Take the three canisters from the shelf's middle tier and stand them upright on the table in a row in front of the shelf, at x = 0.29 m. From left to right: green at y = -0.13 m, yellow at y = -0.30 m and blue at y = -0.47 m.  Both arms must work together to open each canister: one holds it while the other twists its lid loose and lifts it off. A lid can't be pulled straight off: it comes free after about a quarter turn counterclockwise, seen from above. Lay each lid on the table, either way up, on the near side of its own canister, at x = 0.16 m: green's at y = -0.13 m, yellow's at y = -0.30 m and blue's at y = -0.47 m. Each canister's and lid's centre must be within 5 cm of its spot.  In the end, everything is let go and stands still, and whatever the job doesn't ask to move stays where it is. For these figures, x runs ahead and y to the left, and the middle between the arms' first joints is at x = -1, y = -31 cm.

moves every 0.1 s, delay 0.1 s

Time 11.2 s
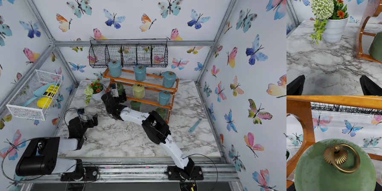C550 R456672400505518598599488497075 L407698369502534594600495499090

R497456456505484511490 L520494490497515503500
R502457462504480512490 L525491487497519504500
R504458466505477513490 L530489485496523504500
R507459466505473513490 L535484483496527505500
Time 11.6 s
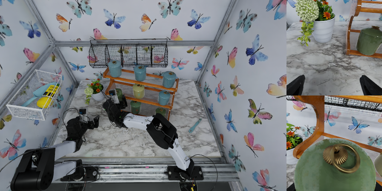C550 R459673388489522597598487514075 L414695365516536592599498484090

R506460467505471514490 L537482482496529505500
R504458468506469515490 L537485480494530505500
R505456470506469516490 L538488477493530505500
R505454470507469516490 L539488476493531505500
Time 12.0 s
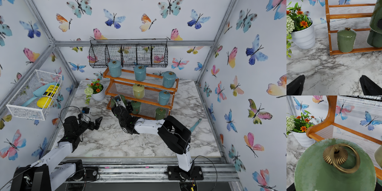C550 R463677379468528591592488536075 L422688362535538586592502462090

R503453468507468516490 L539487475494531505500
R502454466507467516490 L540486474495531505500
R501455464507466515490 L541485473495532505500
R502457463507466515490 L540483472496531504500
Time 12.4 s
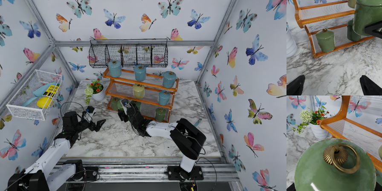C550 R469678371445531578580493559075 L432683357554544572579504438090

R502458462507466515490 L538482472496531504500
R502459460507466514490 L537484471495531504500
R502459459508465514490 L537484471495531504500
R503460457508464513490 L536484470495530504500
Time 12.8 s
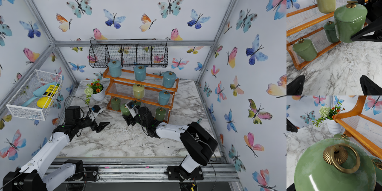C550 R474679362424533557560500580075 L444677351571550550555505417090

R504463456508464513490 L535483469495530503500
R506466454508464512490 L534482469495530503500
R507470452507463510490 L533482469495530503500
R508473451507463509490 L533481468495530503500
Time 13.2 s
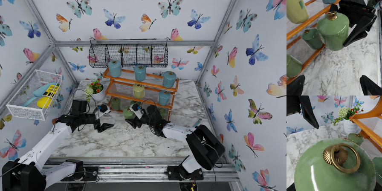C550 R478678354411529534536504593075 L455671346579556527529505404090

R510475450506463509490 L532481467494530503500
R511479449505463508490 L532483469494529502500
R513482448505463507490 L533484471494529502500
R512484451504466507490 L532488474495527501500
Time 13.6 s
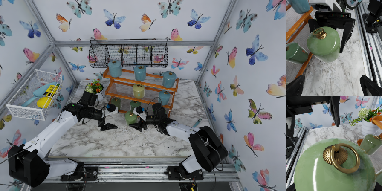C550 R482679347405528511513506599075 L465666341580560505504504400090

R510481456505470508490 L530490478495524501500
R506476466506476509490 L519493482496517500500
R502481472506480508490 L515494484496513499500
R500486476505483507490 L511494486496511498500
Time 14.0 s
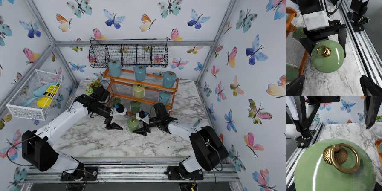C550 R485680338404528490492506599075 L474665338577562487483502402090

R500491479504485506490 L513492488496510498500
R499491481502487505490 L511492489497509498500
R498490483502489506490 L508493489497507498500
R498488484502490506490 L506493489496506497500
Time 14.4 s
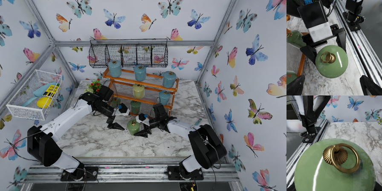C550 R485683335406530484485505599075 L477665338575563482475502403090

R497488485502490507490 L505493491496505497500
R497489484501490507490 L506493491496505498500
R496489484501490507490 L506493491496505498500
R496486484501490507490 L505493490496504498500
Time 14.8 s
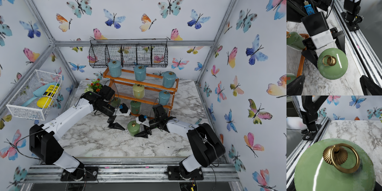C550 R486686335407531482483504598075 L479665337575563479472502404090

R496483485501491507490 L503494491496503498500
R496482485500491508490 L502494491496503498500
R496480487500492508490 L502494491496503497500
R496480487500492508490 L502494491496503497500
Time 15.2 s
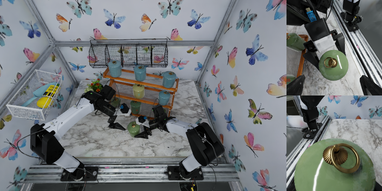C550 R486687334407532481482504598075 L479665337574563479471502404090

R496479487500492508490 L502494492496502497500
R496479487500492508490 L502494492496502498500
R496479487500492508490 L502494492496502498500
R496479487500492508490 L502494492496502498500
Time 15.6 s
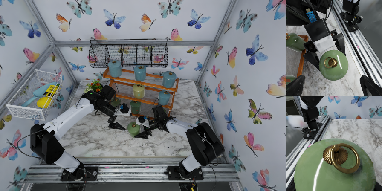C550 R486687334407532481481504598075 L479665337574563479471502404090

R496479488500492508490 L502494492496502498500
R496479488501492508490 L502494492496502498500
R495478488501492509490 L502494493496502498500
R496479488500492509490 L502496494497502498500
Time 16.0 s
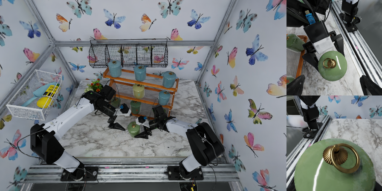C550 R486687334407532481481504598075 L479664336575562477470500405090

R496479488500492509490 L501498496
R496479488500492508490 L500499497
R496479488500492508490
R500500500500500500490 L500500500500500500500
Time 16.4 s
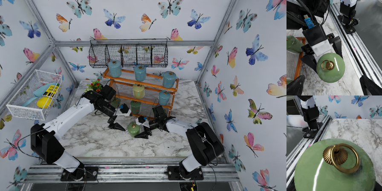C550 R486687334407532481481504598075 L479663335575561475470499405090

hold
hold
R499492495500498503490
R498488493501496504490
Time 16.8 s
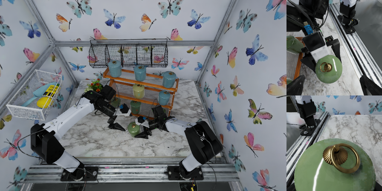C550 R486690335408536483484505599075 L479663335575561475469499405090

R498488493500496505490
R499488493500496505490
R499487494500497505490
R498487493500497505490
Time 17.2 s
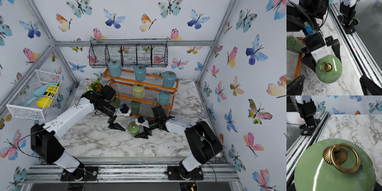C550 R486690335408536483483505599075 L479663335575561475469499405090

R498488493500497505490
R498487493501496505490
R498487494501497505490
R498487494501497505490
R498487494500497505490
R499488494501497505490
R499488494501497505490
R498487494501497505490
R498487493500497505490
R498488493500497505490
R498487494501497505490
R499487494501497505490
R499488494500497505490
R498488494500497505490
R498487493500497505490
R498487493501496505490
R498488494501497505490
R499488494500497505490
R498488494500497505490
R498488494501497505490
R498488493501496505490
R499488494500497505490
R499488494500497505490
R498487493500497505490
R498488493500496505490
R498488493500496505490
R498488493500497505490
R498487493500497505490
R498488493500497505490
R499488494500497505490
R499488494500497505490
R499488494500497505490
R498488493500496505490
R498488493500496505490
R498488493500497505490
R498488493500497505490
R499488494500497505490 L502507501500501500500
R499488494500497504490 L504515502500502500500
R499488493500497504490 L506523504500504501500
R499488493500496504490 L507529503499505501500
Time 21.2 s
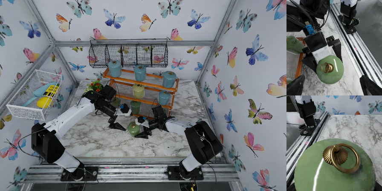C550 R486690336408536483483504599075 L480664336575561475469500405090

R499488493500497504490 L504524501499504501500
R499488493500497504490 L505522499500504501500
R498488494500497505490 L506518498501505500500
R499488494500497505490 L507517497501505500500
